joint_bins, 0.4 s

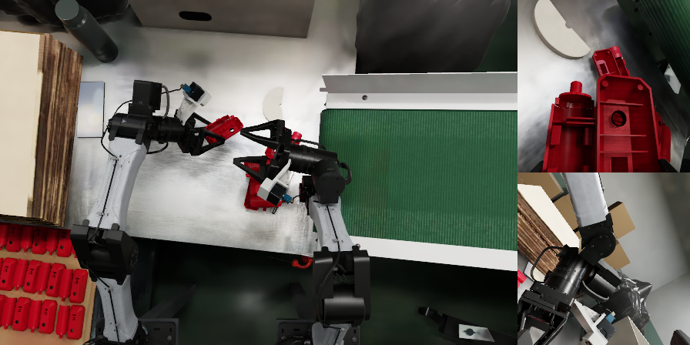R joints 3 120 67 85 -76 -27, 438 -49 265, 17 98 14, 48 -20 85, 94. L joints -7 141 125 -59 54 23, 501 28 119, 5 -82 -56, -64 -46 62, 71. Camera 286 -92 1083, 12 1 -99, 0 -100 -1

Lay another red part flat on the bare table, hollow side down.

143 156 158 114 155 108 254 136 116 119 135 138 67 161
